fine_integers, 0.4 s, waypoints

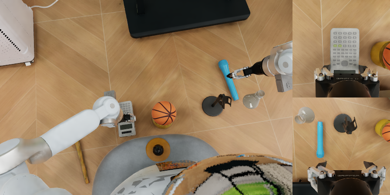R 456 -371 318, 33 21 -92, -25 96 13, 101. L 357 121 101, 5 -17 -98, -1 -98 17, 77. Camera 75 57 1244, 33 -4 -94, -12 -99 0
45624,-37113,31822,-3124,27578,2464,10136,35676,12093,10119,29657,-67,707,7717

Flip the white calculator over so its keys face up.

48343,-43114,26096,-2330,27904,-2255,10158,36015,13617,4242,31356,666,17,3632
